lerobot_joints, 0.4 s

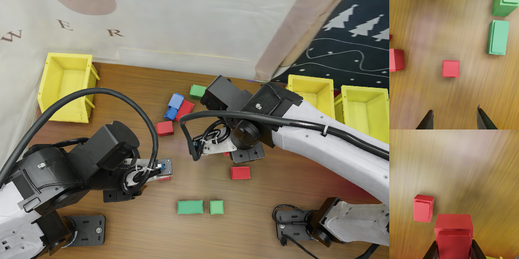R joints 47 90 66 -65 1 -53, 185 -112 101, 1 1 -100, 98 18 1, 32. L joints -52 63 45 -52 11 31, 119 109 115, 6 -37 -93, -99 -10 -3, 43. Camera 49 -2 728, 27 -2 -96, -2 -100 1
{"right_j1.pos": 47.2, "right_j2.pos": 90.0, "right_j3.pos": 65.7, "right_j4.pos": -65.1, "right_j5.pos": 0.7, "right_j6.pos": -52.9, "right_grip.pos": 34, "left_j1.pos": -52.5, "left_j2.pos": 63.1, "left_j3.pos": 44.7, "left_j4.pos": -52.4, "left_j5.pos": 10.6, "left_j6.pos": 30.9, "left_grip.pos": 47}

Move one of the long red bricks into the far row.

{"right_j1.pos": 54.2, "right_j2.pos": 87.1, "right_j3.pos": 64.9, "right_j4.pos": -66.8, "right_j5.pos": 0.6, "right_j6.pos": -41.4, "right_grip.pos": 0, "left_j1.pos": -27.0, "left_j2.pos": 58.4, "left_j3.pos": 39.1, "left_j4.pos": -50.7, "left_j5.pos": 27.4, "left_j6.pos": 54.0, "left_grip.pos": 48}
